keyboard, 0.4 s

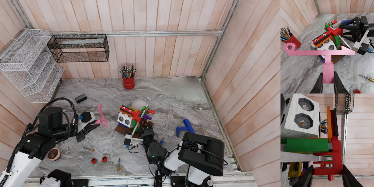R 8 698 371, -28 -2 96, 1 -100 -2, 47. L -204 609 321, 74 47 49, 43 22 -87, 17. Camera 858, 0 77 63, 100 1 0

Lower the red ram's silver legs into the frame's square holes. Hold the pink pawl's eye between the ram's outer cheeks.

R> d8 f3 s17 k1 e1 z10 L> x15
